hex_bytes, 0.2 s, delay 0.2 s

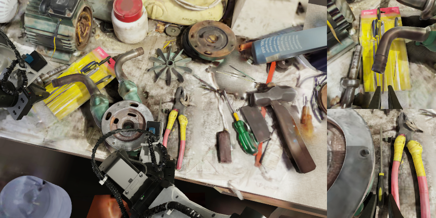R -19 788 210, 10 71 69, 99 -3 -11, 18. L -286 744 342, 50 78 38, 62 -1 -78, 11. Camera 806, 0 93 38, 100 0 0

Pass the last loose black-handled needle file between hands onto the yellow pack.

7E57FE81A800800800D14800800800800800800E58
